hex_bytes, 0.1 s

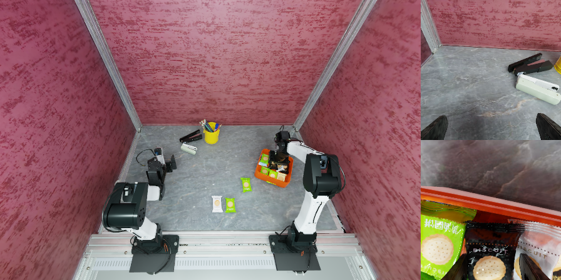R 390 858 549, 5 97 23, 98 0 -21, 52. L -244 778 526, -6 28 96, 100 -5 7, 92. Camera 893, 1 77 64, 100 -1 0

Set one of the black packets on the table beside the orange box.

800800800800800800936800800800800800800000
